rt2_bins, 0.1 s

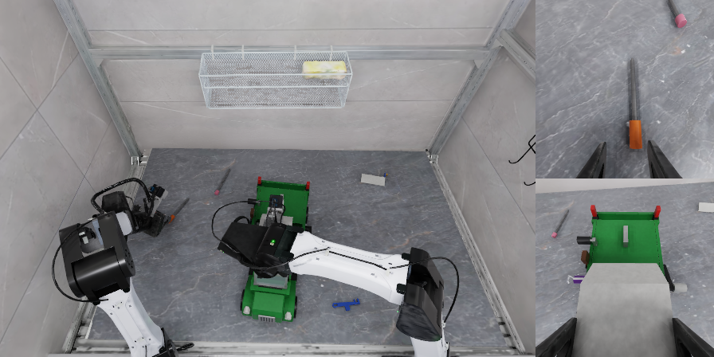R 278 50 200, 72 -10 -68, -13 -99 1, 83. L 432 407 37, 62 -30 -72, -46 -89 -2, 39. Camera -111 65 899, 63 0 -78, 0 -100 0

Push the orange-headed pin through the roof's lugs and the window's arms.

0 128 128 128 128 128 128 139 129 128 126 128 128 128 148
